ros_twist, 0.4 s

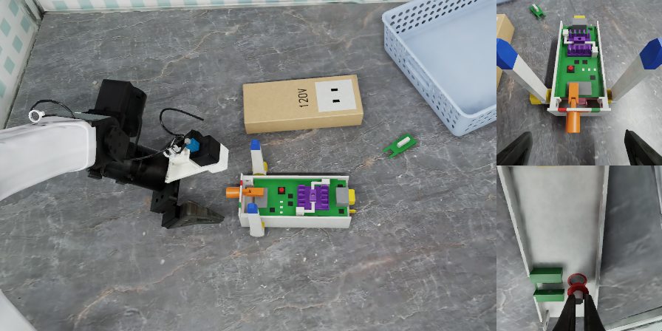R 157 -445 36, 4 -3 -100, -43 -90 1, 8. L 300 132 65, 1 -77 -63, -100 -1 0, 89. Camera -1 5 713, 47 11 -88, 6 -99 -9

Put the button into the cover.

right_twist: {linear: {x: 0.003, y: 0.000, z: -0.009}, angular: {x: 0.02, y: 0.12, z: 0.00}}
right_gripper: {position: 0.002}
left_twist: {linear: {x: -0.001, y: 0.000, z: -0.001}, angular: {x: 0.00, y: 0.00, z: 0.00}}
left_gripper: {position: 0.090}
